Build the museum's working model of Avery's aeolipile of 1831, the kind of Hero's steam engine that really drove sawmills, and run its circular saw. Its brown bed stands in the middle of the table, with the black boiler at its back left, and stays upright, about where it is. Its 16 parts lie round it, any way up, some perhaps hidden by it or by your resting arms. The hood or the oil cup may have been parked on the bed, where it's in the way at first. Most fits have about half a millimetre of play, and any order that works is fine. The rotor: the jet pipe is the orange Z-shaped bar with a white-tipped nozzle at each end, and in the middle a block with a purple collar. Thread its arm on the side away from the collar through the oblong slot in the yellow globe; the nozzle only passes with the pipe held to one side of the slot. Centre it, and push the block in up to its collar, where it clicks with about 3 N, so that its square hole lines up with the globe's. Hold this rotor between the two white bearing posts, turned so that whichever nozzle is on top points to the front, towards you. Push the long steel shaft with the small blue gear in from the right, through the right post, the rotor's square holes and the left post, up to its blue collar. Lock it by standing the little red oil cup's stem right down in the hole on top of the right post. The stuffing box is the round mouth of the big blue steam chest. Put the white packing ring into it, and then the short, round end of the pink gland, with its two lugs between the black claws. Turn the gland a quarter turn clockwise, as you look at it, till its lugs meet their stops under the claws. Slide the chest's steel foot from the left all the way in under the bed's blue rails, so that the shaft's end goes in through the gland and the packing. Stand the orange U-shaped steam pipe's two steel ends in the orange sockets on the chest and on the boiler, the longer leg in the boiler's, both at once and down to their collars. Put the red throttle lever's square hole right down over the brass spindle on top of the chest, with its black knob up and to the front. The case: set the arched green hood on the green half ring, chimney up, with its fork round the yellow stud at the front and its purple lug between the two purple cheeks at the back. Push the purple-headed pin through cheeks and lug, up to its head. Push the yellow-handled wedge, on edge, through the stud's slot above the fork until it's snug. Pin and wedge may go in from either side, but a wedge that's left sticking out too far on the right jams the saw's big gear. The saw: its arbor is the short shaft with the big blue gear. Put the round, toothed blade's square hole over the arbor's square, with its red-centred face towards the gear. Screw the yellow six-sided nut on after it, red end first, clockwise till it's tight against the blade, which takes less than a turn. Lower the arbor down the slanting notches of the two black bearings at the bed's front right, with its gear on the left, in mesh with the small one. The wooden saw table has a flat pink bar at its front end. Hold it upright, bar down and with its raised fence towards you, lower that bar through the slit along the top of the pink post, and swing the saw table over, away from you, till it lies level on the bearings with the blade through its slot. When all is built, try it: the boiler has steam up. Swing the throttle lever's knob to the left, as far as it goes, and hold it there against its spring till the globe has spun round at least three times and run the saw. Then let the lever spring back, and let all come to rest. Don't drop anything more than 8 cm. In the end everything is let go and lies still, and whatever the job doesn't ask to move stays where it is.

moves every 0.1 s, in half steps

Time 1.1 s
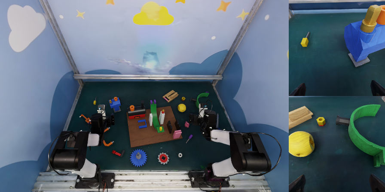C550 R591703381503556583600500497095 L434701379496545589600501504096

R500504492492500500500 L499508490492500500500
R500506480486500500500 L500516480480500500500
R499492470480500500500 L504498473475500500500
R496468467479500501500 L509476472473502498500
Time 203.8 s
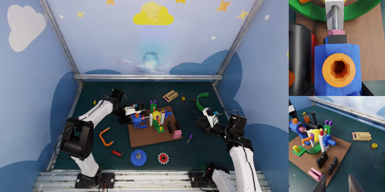C550 R572667350440541568575500566033 L481693365552585508517499401057

L554470515510506482490
L555470516510506482490
L555468516510506482490
L556468517510506482490
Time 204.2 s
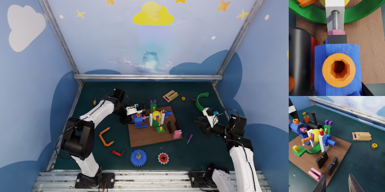C550 R572667350440541568575500566033 L483693365552585508517499401057

L558468516510506482490
L556468515510506482490
L555468516510506482490
L555468516510506482490
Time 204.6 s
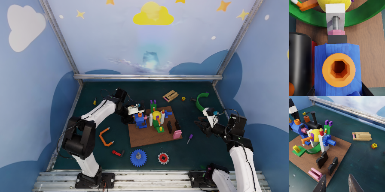C550 R572667350440541568575500566033 L485693365552585508517499402057

L558468516510508482490
L558468516511506483490
L558468516511506483490
L556468515510506482490
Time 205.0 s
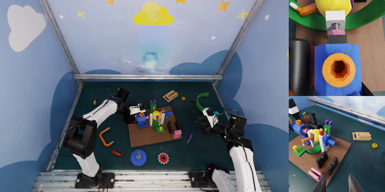C550 R572667350440541568575500566033 L487693366552585508517499401057

L556468515510506482490
L556468515510508482490
L555466516510508482490
L556466515510508482490
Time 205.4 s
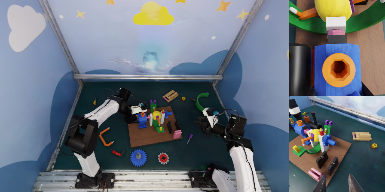C550 R572667350440541568575500566033 L489693366552585508517499401057

L552468513511508483490
L551468512511508483490
L551468512511508483490
L549468513513508482490
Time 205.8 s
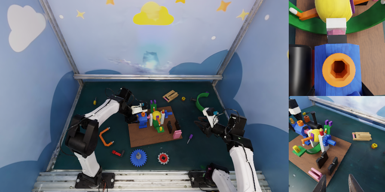C550 R572667350440541568575500566033 L490693366552585508517499402057

L549468513511508480490
L549468513511508480490
L548468512511508480490
L548468512513508482490
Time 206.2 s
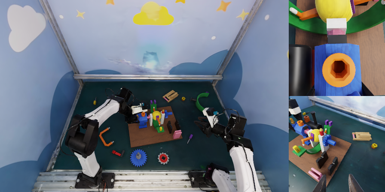C550 R572667350440541568575500566033 L490693366551585508518498402057

L548468512513510482490
L548468512513510482490
R513502513487510499500 L542470512511508483490
R527506527476522498500 L538474510510508485490
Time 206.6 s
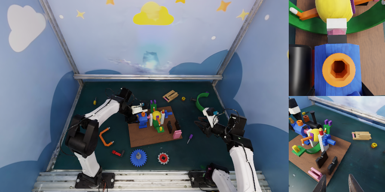C550 R573667350441543569576501565033 L490693366551585508518498402057

R549500555459542498500 L531478509509506489490
R567494580446556500500 L524482507507504490490
R580492607436570498506 L517488506504504493490
R591494621432580497506 L508492503503502497490
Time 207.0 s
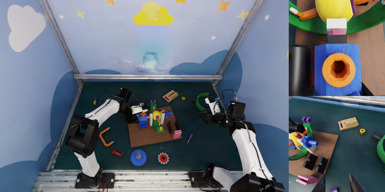C550 R582667365457562566589516543037 L490693366551585508518498402057

R592508631434588495509 L506494503
R592514631439592490506 L501498501500500500490
R588530629446594485507
R585544626451596481500 L500498503
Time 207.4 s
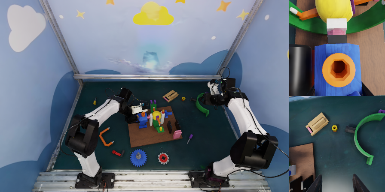C550 R594670389485582556598519499046 L490693366551585508518498402057

R577560624461596477500 L500498503500500500514
R568568621468594473500 L500498503501500499510
R550578613480580474500 L492498494499500501507
R539582608489568477500 L476512479490498510500
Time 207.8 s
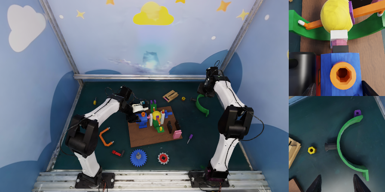C550 R601682412512590542591506460047 L492690368555583509517500401067

R525582577493548484500 L462502464484496515500
R514574557496532493500 L452488457483494520500
R514552528497518494500 L444460449484488527500
R515532518500512494500 L437438442486480534500
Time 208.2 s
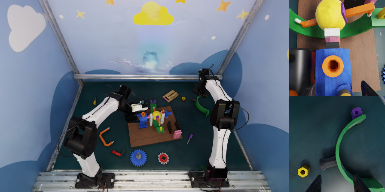C550 R602695419520592535585502447047 L490685364553585507518497402067

R514512514503508494500 L435418437493466541500
R514502514506506494500 L434408433497454548500
R513502513503506494500 L449416440510436550500
R511504511503506494500 L455426454521422547500
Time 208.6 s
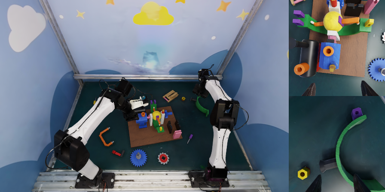C550 R603695420520591536585502447047 L489665357541589521533507406067

R510504510503506494500 L483452477534404531500
R510504510503506494500 L506470503548392514500
R508504509501504496500 L531494512555390493500
R507502507 L544514516558392476500
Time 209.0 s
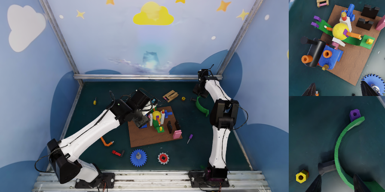C550 R604696421522591535583501445047 L499659350526583549562524425067

R504498504 L542522506560396458500
R501496501 L541512499564402445500
L533506482561412434500
L524496468560422427500
